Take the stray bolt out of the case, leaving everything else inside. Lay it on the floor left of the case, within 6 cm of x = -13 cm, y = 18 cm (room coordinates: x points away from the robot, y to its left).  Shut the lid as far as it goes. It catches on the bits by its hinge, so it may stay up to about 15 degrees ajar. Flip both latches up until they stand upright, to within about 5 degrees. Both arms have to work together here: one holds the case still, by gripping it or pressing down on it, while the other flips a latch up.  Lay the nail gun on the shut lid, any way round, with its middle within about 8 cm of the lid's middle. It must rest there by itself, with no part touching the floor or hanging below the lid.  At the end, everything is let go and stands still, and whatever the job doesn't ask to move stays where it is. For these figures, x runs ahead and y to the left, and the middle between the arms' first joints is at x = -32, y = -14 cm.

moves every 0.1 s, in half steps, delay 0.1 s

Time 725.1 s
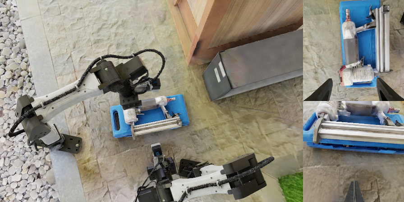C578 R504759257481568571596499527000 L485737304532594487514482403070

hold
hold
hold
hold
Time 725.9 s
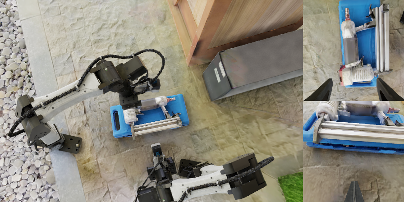C578 R504759257481568571596499527000 L485737304532594487514482403070

hold
hold
hold
hold
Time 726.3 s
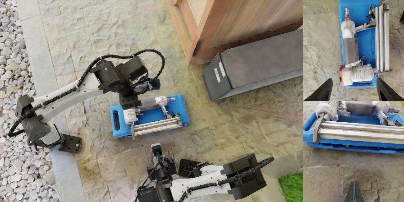C578 R504759257481568571596499527000 L485737304532594487514482403070

done
